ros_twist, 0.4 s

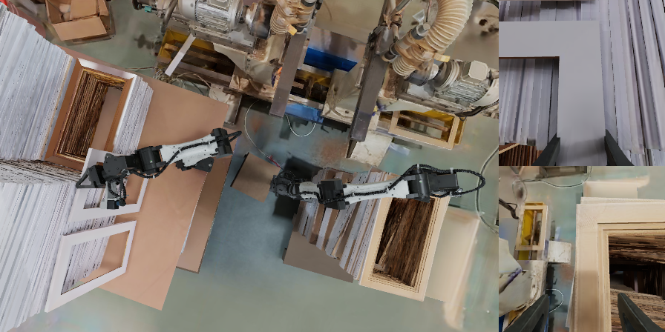R 145 -646 326, 6 -60 -80, -100 -4 -4, 67. L -177 490 403, -63 77 -12, 1 16 99, 37. Camera 5 10 1349, 3 -2 -100, 28 -96 3

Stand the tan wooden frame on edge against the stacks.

right_twist: {linear: {x: -0.003, y: 0.008, z: -0.010}, angular: {x: 0.03, y: 0.01, z: 0.00}}
right_gripper: {position: 0.066}
left_twist: {linear: {x: 0.001, y: -0.002, z: 0.002}, angular: {x: 0.00, y: 0.00, z: 0.00}}
left_gripper: {position: 0.000}
